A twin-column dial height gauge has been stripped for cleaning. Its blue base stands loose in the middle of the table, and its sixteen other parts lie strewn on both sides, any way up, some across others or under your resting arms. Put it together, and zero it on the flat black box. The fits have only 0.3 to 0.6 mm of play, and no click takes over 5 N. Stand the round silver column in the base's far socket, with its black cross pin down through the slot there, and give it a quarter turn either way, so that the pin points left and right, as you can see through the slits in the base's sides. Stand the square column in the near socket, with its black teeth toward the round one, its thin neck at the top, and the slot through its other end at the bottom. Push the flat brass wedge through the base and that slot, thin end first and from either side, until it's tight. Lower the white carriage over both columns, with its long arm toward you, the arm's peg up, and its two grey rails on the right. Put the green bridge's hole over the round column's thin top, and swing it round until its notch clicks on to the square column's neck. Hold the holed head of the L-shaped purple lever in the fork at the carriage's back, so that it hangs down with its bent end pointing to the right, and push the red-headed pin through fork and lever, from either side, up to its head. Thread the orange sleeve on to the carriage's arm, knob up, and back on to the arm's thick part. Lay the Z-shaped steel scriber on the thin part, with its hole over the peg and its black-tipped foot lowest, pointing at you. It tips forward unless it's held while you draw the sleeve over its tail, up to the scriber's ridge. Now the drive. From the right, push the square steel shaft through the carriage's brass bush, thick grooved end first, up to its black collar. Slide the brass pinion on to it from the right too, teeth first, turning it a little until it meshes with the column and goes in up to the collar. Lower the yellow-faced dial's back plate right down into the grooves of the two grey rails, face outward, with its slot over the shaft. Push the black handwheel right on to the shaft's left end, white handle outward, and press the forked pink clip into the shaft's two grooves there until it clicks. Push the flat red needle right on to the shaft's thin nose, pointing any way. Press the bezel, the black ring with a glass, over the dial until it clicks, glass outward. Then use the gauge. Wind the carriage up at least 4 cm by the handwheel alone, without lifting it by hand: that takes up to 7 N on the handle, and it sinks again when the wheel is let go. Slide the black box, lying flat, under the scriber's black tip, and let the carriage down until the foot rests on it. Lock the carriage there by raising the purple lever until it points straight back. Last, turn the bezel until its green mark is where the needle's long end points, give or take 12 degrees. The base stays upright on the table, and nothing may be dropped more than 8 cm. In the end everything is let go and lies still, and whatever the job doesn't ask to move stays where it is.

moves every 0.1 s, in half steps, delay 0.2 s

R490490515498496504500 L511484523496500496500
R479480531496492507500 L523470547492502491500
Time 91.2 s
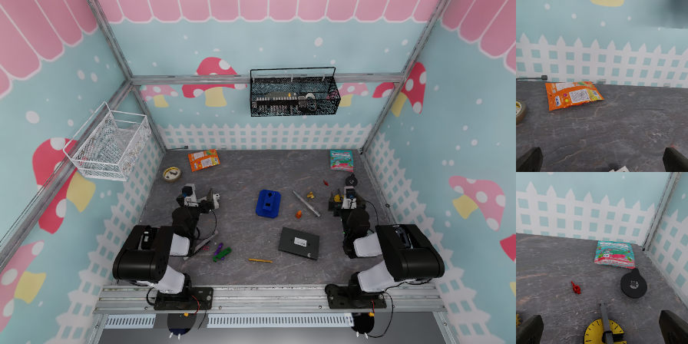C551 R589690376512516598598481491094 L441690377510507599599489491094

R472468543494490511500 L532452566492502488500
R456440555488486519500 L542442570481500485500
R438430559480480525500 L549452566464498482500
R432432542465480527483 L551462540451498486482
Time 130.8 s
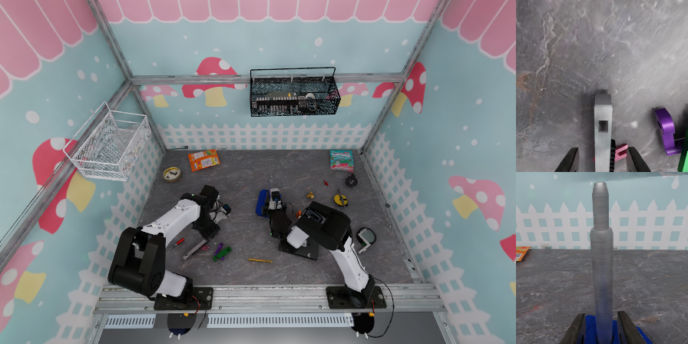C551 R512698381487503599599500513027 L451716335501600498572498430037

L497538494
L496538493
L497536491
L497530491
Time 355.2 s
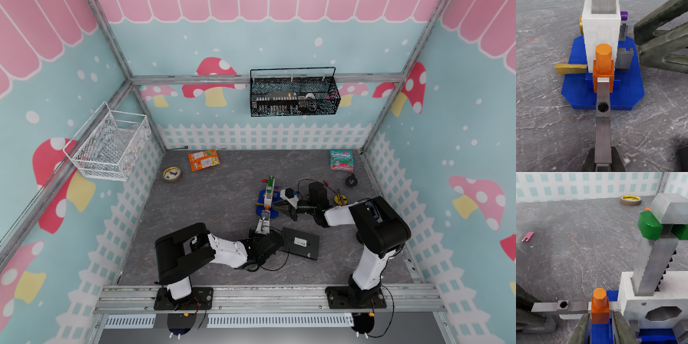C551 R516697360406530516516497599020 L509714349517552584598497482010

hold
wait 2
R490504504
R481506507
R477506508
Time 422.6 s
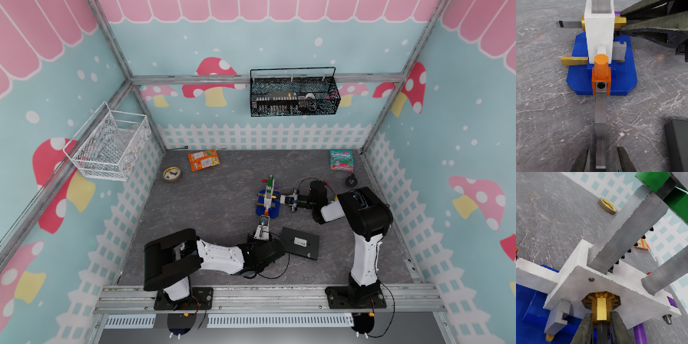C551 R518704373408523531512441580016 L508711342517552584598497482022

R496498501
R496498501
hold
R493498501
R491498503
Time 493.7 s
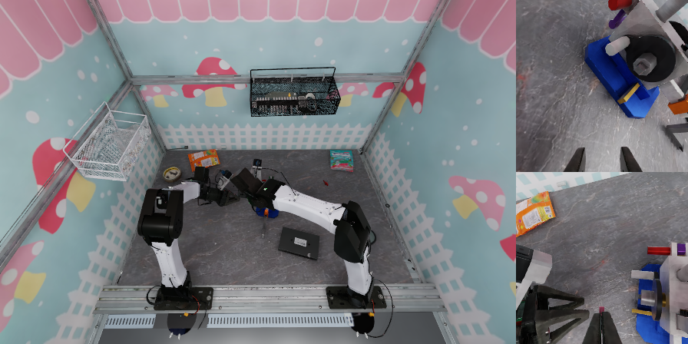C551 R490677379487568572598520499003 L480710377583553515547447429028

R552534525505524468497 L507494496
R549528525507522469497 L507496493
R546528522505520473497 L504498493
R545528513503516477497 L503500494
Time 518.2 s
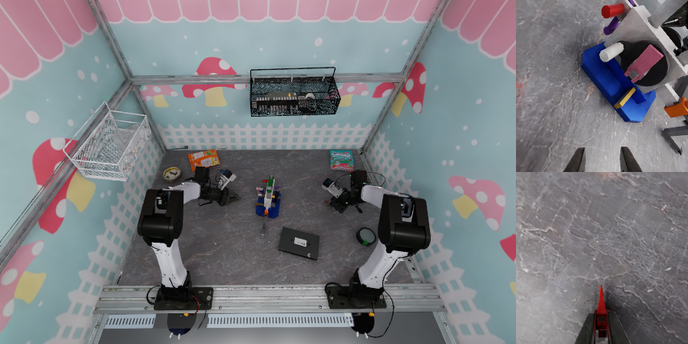C551 R581718378468589531569499572012 L481709376585551514545447428028

R498486483
R498486483
R499486487
R499490493
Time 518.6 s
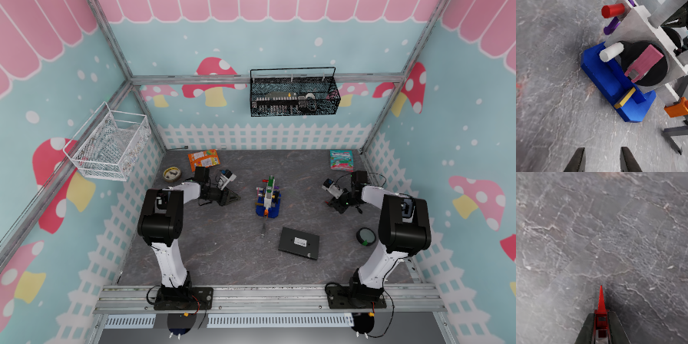C551 R581718377467589532569500573012 L481709376585551514545447428028

R497498494
R499504493
R499504493
R500504494
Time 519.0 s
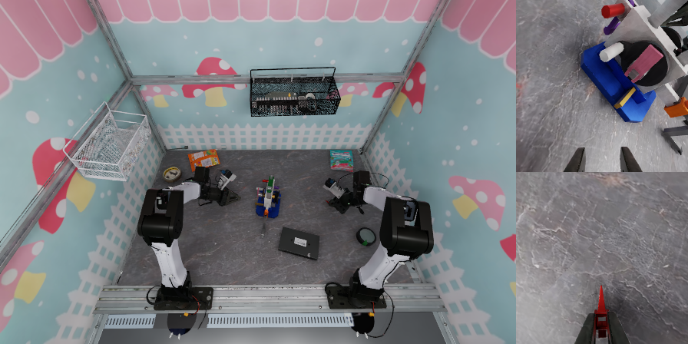C551 R581716376465588533568499573012 L481709376585551514545447428028

hold
hold
hold
hold
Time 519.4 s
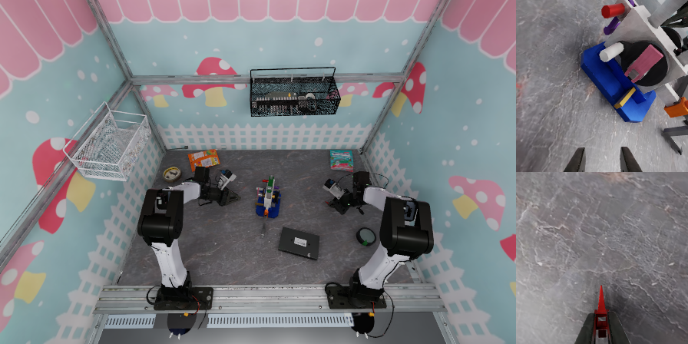C551 R580716376465588532568500573012 L481709376585551514545447428028

R501506501
R501512501
R501518501
R503520503
R503520506503502500490
R503518509
R503516509
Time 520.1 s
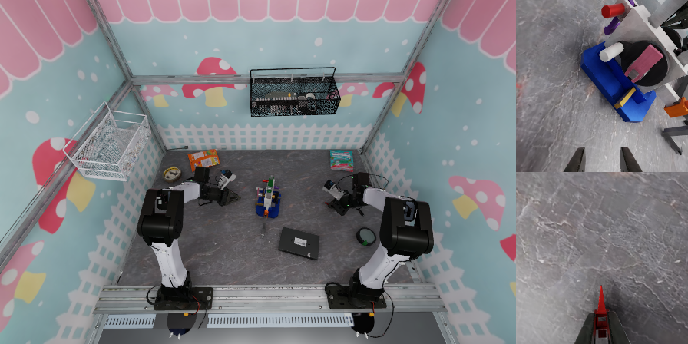C551 R580718375465588532568501573012 L481709376585551514545447428028

R501512510
R503512509
R501512507
R500512506
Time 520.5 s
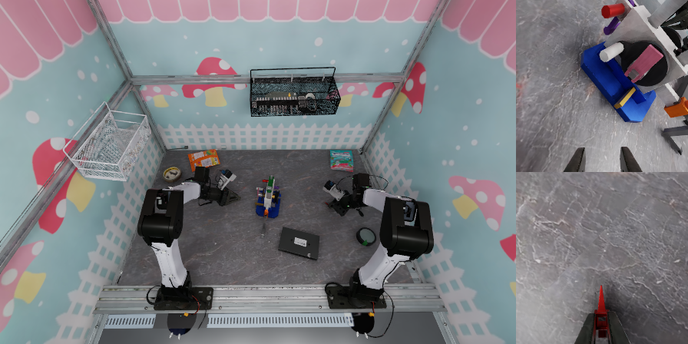C551 R581718375465588533569500573012 L481709376585551514545447428028

R501512504
R500510503
R500504503
hold
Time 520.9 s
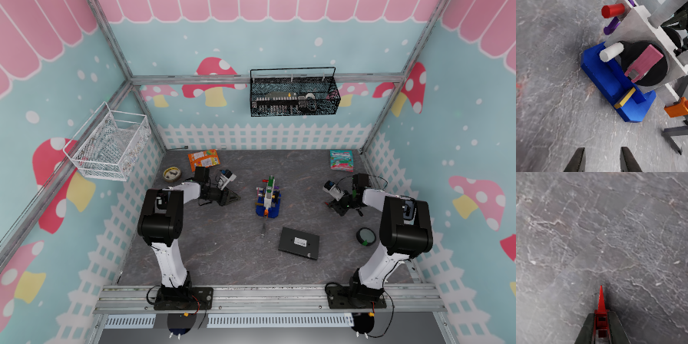C551 R581719376465588533569500573012 L481709376585551514545447428028

hold
hold
R500500500500500500517
R500500500500500500517
R503486497500500500514
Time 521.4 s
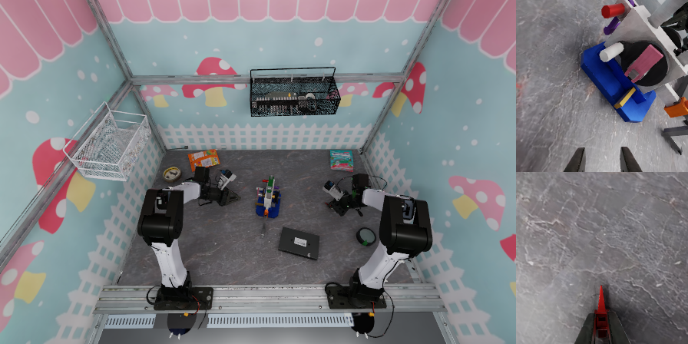C551 R581719376465588533569500573013 L481709376585551514545447428028

R506472495
R508444506500500497500
R512416519500502492500
R506406541498502480500
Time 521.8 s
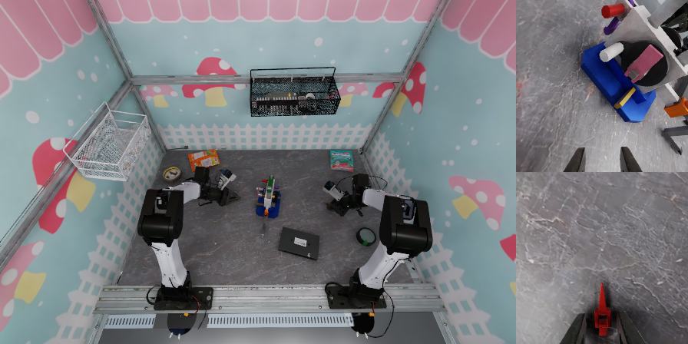C551 R581719375465588531569502572027 L481709376585551514545447428028

R500414547488504470500
R494454520474506464507
R489498488459506462507
R500536453449506463506
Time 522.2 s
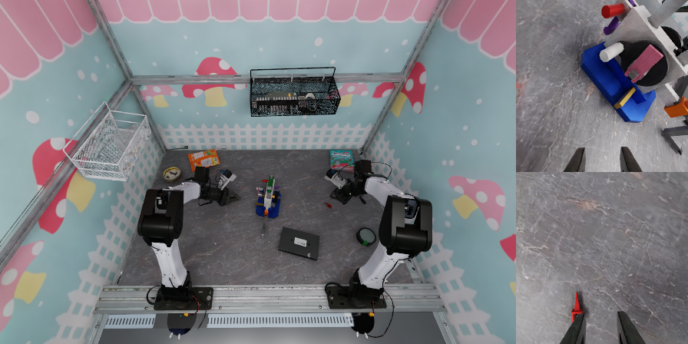C551 R581704387474590534569493572030 L481709376585551514545447428028

R510540444450504465500
R514526451461504471500
R514512459471502472500
R509506466477500478500
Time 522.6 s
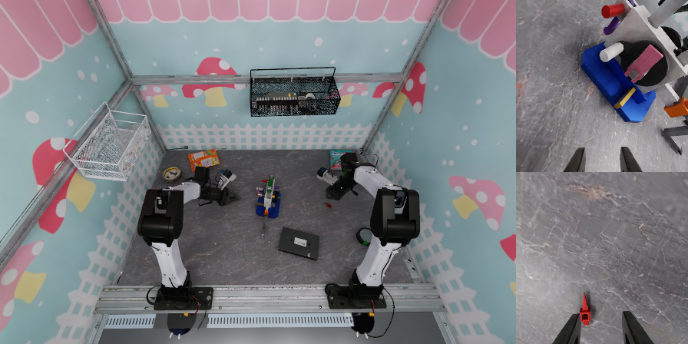C551 R580711382487598514570499572035 L481709376585551514545447428028

R507504469479498478500
R506506472479496481500
R506506472479496481500
R506502478484496483500
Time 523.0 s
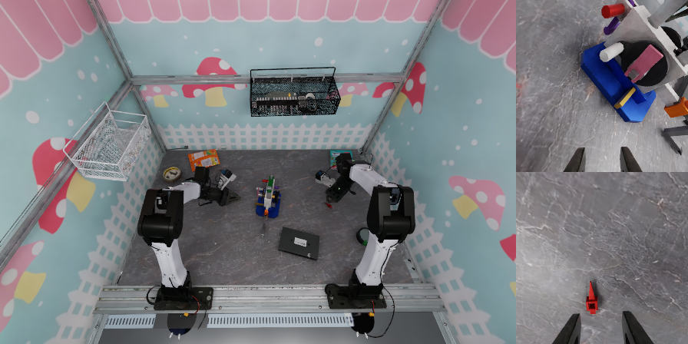C551 R580713379495600505570500572035 L481709376585551514545447428028

R506498480488496487500
R505494485493498490500
R503492489495498491500
R503492492496498493500
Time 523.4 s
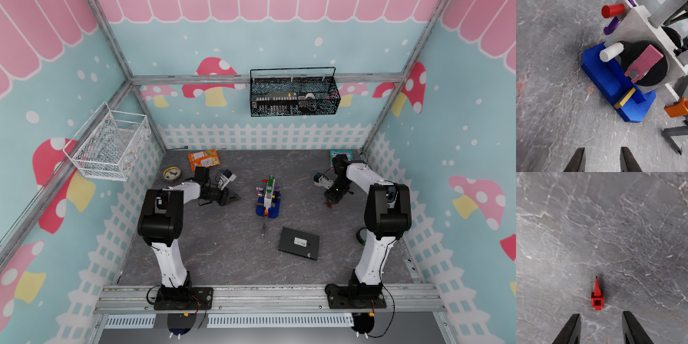C551 R580714377499600499569501572035 L481709376585551514545447428028

R503492492496496493500
R502492493497498494500
R502494496
R500496497
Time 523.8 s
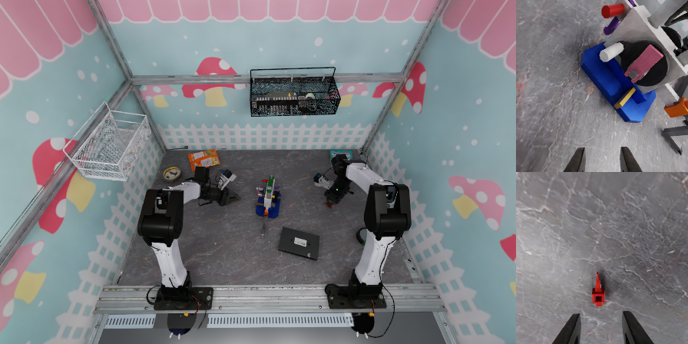C551 R581714377501600498569501572035 L481709376585551514545447428028

hold
hold
hold
R499510501
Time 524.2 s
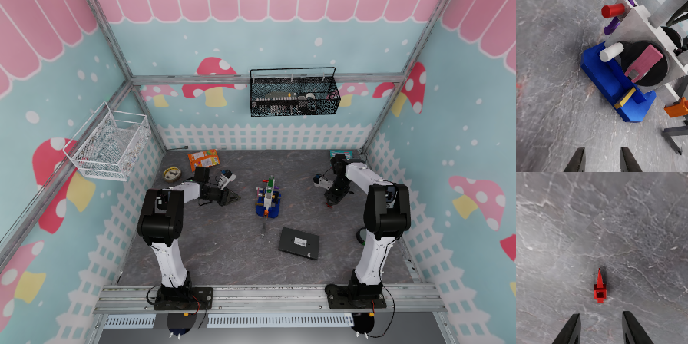C551 R581714376502600497569500573035 L481709376585551514545447428028

R499520501
R497528500
R499532499
R497536497
R499536499
R499538499
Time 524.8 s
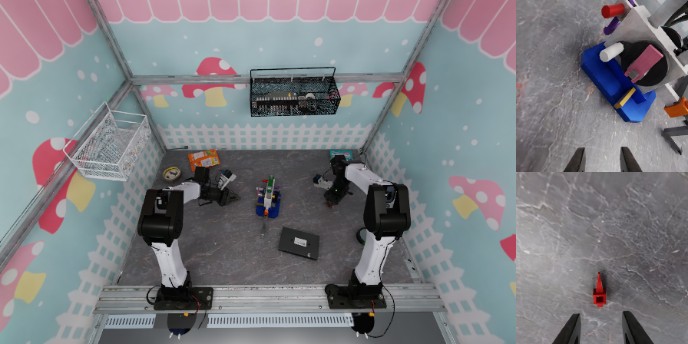C551 R581716376502600498569500573035 L481709376585551514545447428028

R499540496
R499536496
R499530496
R499524496
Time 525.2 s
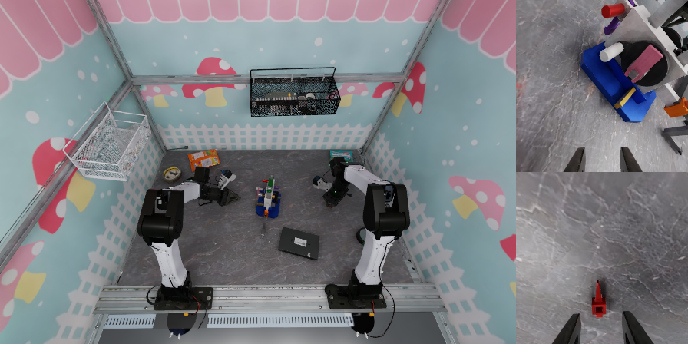C551 R581718377502600499569499573035 L481709376585551514545447428028

R499520496
R500520494
R500518494
R500510497
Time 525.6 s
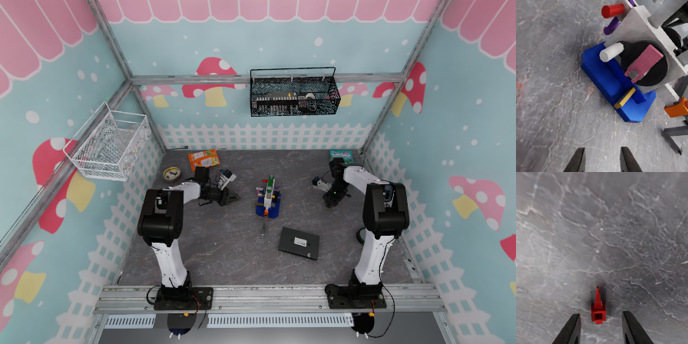C551 R581720376502600499569499573035 L481709376585551514545447428028

R500504500
hold
hold
R499500499499498501464
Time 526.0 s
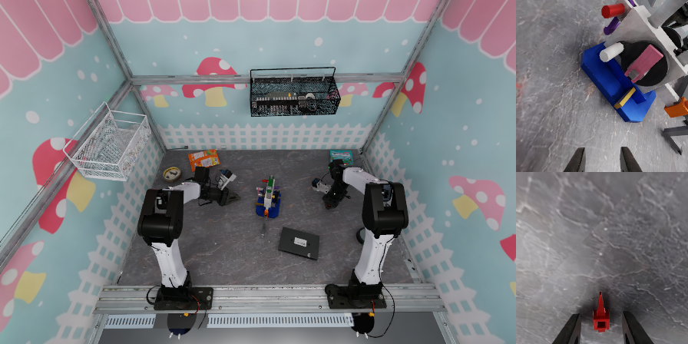C551 R581721376502600498569500573035 L481709376585551514545447428028

R499500499499498501465
R499500499499498501484
R499498499499500501489
R500498500499500501489
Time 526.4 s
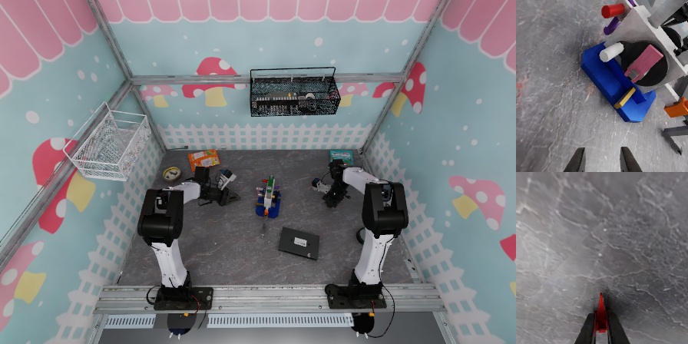C551 R581722376502600498569500573011 L481709376585551514545447428028

R500498500499500501489
R499474499 L516494491508510503500
R499448499 L530488480520520506500
R495442515508510506490 L543482470528528509500
R492444532518518510490 L548476463534532509500
R486460543526528516490 L544476462538532511500
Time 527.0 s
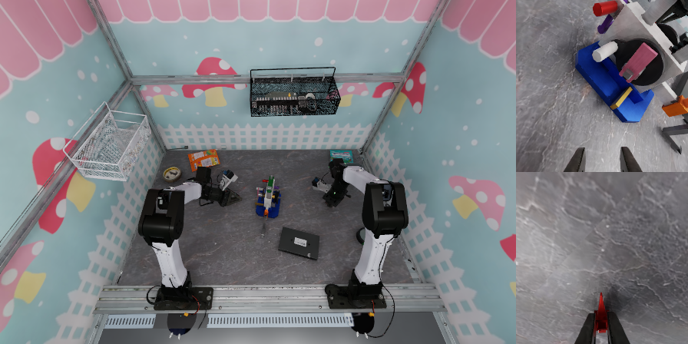C551 R580719377502600497569501572011 L484709374585552511540451423028

R483464558536534521490 L539480460538532511500
R477464572543538525490 L537488457535534511500
R478464576545540527490 L537488457535534511500
R477462580546540531490 L534490454535534511500
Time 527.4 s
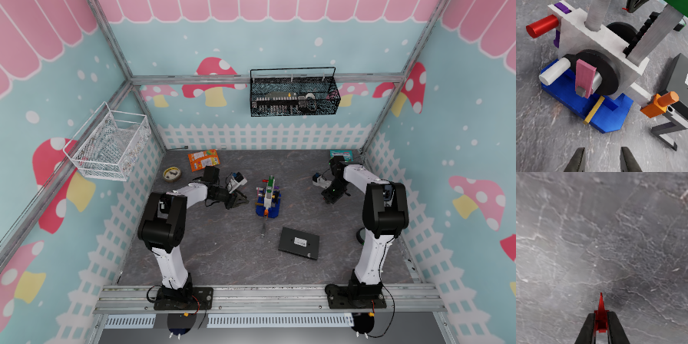C551 R577718381494600505577501564011 L492704369585553506528467410028

R476460583547538532490 L534486454537532509500
R475452584547536535490 L532486453537532509500
R475444587549534537490 L531488454537532509500
R472438587551532540490 L518494467527524508500
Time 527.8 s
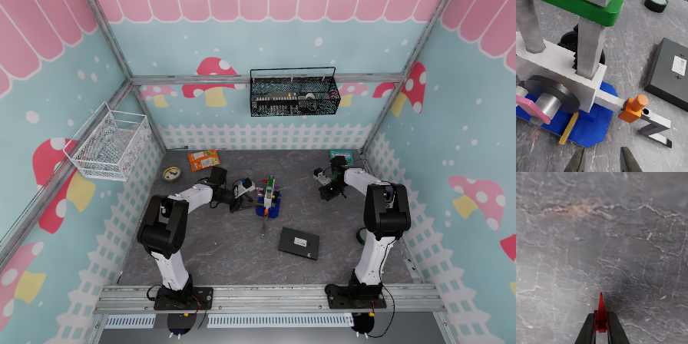C551 R574718389484597520587504549011 L498702363583555501513483402028

R471432585551530542490 L505502479517514506500
R468426583551526545490 L495506489507506504500
R467418584552522547490 L495508491504504504500
R463410577552518550490 L496506493
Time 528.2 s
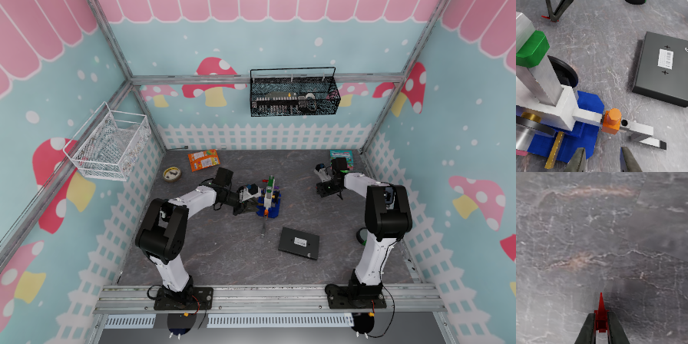C551 R569716397472589536592514538011 L502701360582557499503493400028

R458404572552512550490 L496504493
R454398565554506551490 L496504496
R453394561554502551490 L496502496
R449394548555496550490
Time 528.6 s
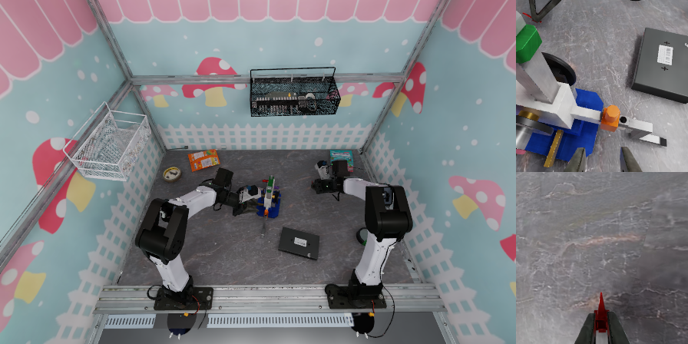C551 R565713403459577549590527534011 L501701359582557499502494400028

R447394537554490548490
R443398521554482545490
R442402511553476544490
R438414495553470538490
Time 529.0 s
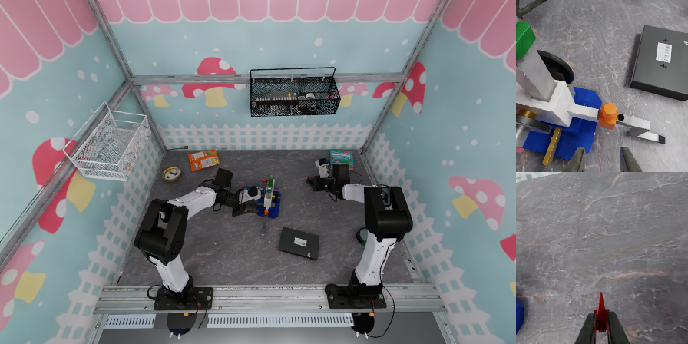C551 R558705406442555560581542540011 L501701359581558499502495400028

R437426483551464534490
R434442466549460528490
R436448456550458524490
R439452445552456520490
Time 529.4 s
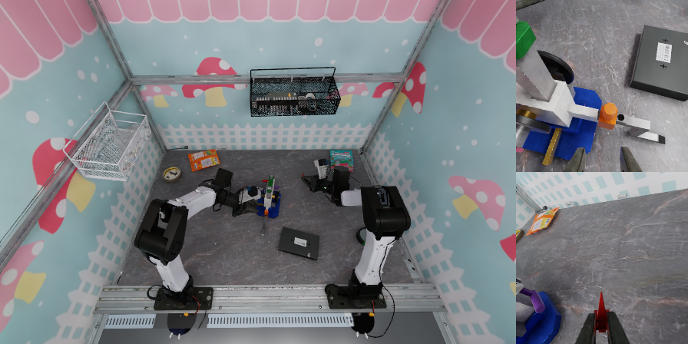C551 R550700403426534558567547558011 L501701359581558499502495400028

R441458438553454516490
R445464431555454511490
R448470425555454509490
R454478420555456506490
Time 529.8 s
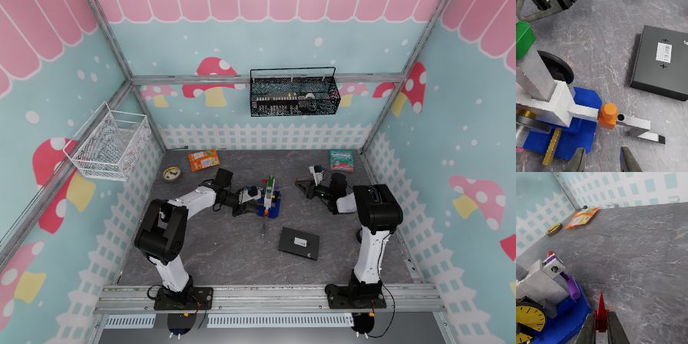C551 R542700393413519545549543576012 L501701359581558499502495400028

R461484421555458503490
R473482440548468501490
R477482450544474503490
R479482457541478503490
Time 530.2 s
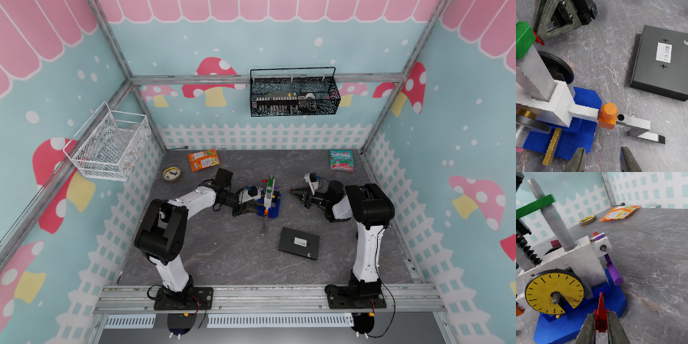C551 R536702381405510529530531590012 L501701359581558499502495400028

R479488457537480501490
R480492461531482501490
R488488473527488502490
R486486485521494502490
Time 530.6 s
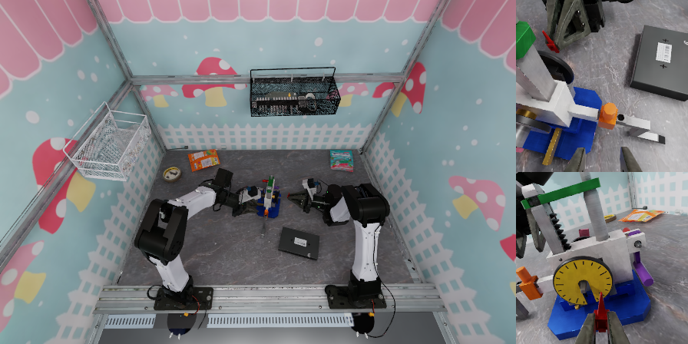C551 R534702375402507519520520596012 L501701359581558499502495400028

R485486493518498502490
R480484497516498502490
R480486499516500502490
R482486504514502500490
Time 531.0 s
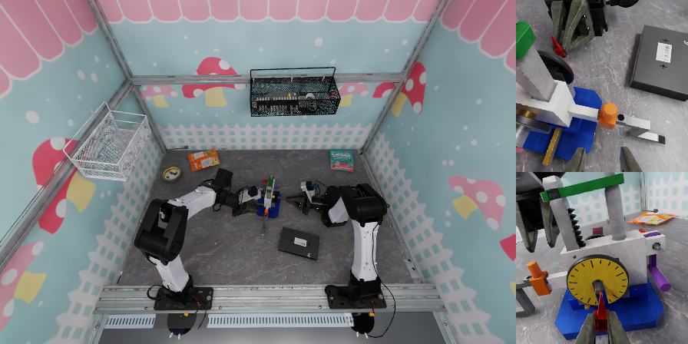C551 R531702373401506516516517597012 L501701359581558499502495400028

R486486508516504502490
R490484510516504502490
R495484513513506502490
R498482513513506502490
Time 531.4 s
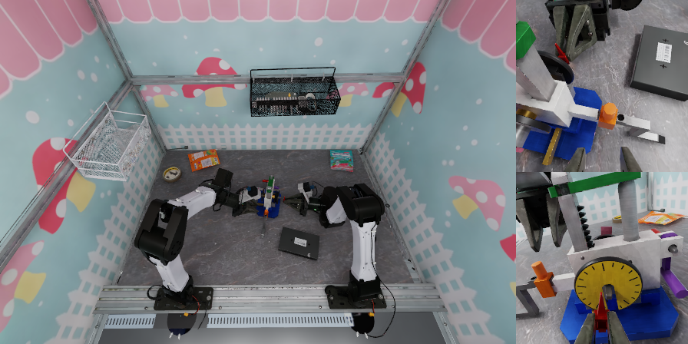C551 R529703371401506513514516598012 L501701359581558499502495400028

R498482513513506502490
R497482511513506502490
R498482510513504502490
R498486507511502500490
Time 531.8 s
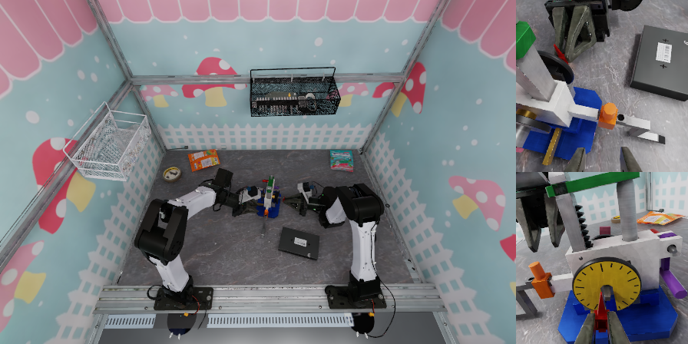C551 R529703372401505515516515598012 L501701359581558499502495400028

R498488504508502500490
R500492503
R500494500
R501494499
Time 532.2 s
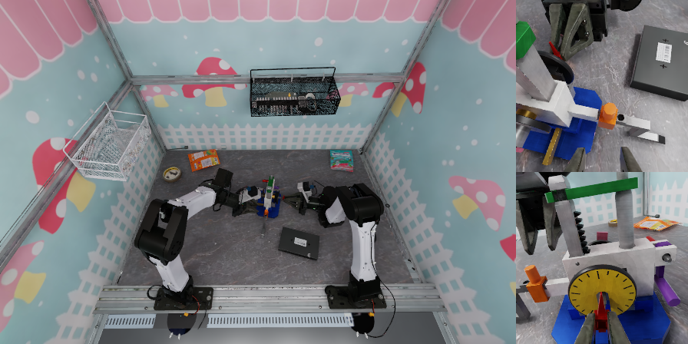C551 R529702373402505517517511598012 L501701359581558499502495400028

R500494497
R500496497
R500496497
R500496497
R500496497
R500496497
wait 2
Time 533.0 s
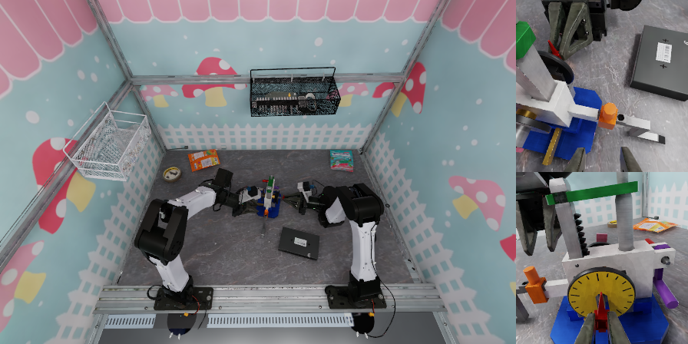C551 R529701373402504517517510598012 L501701359581558499502495400028

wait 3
R496502501497500503490
R494502503496500504490
R493500504494500505490
R491506505491502505490
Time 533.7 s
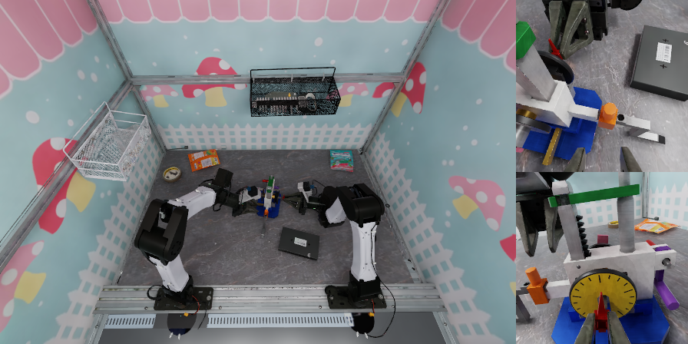C551 R528700372401504516517510598012 L501701359581558499502495400028

R494510508491502503490
R497514508493502501490
R498518510493502501490
R501518510493502501490
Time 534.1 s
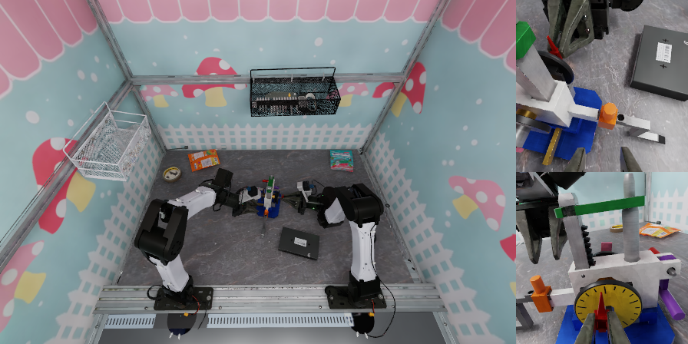C551 R527699372401502516516511598012 L501701359581558499502495400028

R501518510493502501490
R500518508492502500490
R501518507494502500490
R501510504
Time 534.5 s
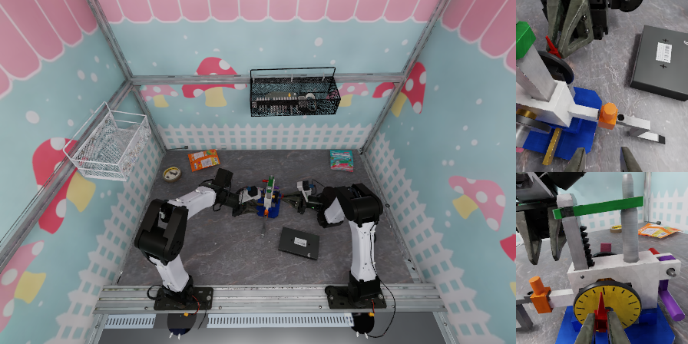C551 R527700373401502516516512598012 L501701359581558499502495400028

R501506504
hold
hold
hold
